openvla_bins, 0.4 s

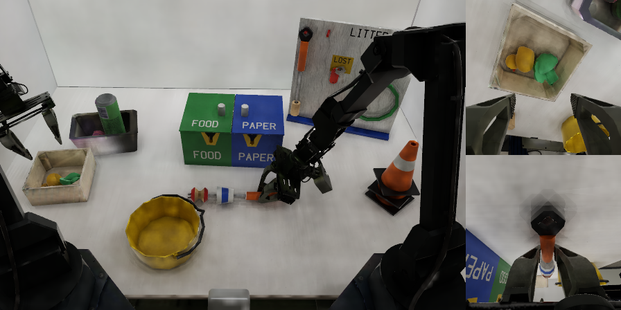R 70 98 870, -52 62 59, -1 68 -73, 20. L -436 -18 825, 30 77 57, 84 -50 24, 65. Camera 697, 0 -72 -70

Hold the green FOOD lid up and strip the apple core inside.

124 108 105 129 136 138 0 150 122 132 144 157 137 255
